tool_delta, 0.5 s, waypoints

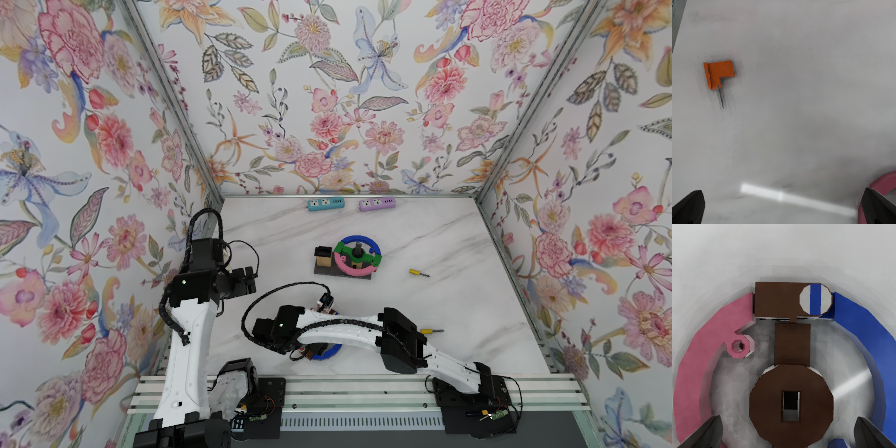R -54 847 282, 23 89 39, 84 2 -54, 74. L -276 695 352, -8 88 46, 97 -4 24, 90. Camera 892, 0 77 63, 100 0 0

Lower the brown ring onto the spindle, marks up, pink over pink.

R500502501498498500501 L500501500500500500499
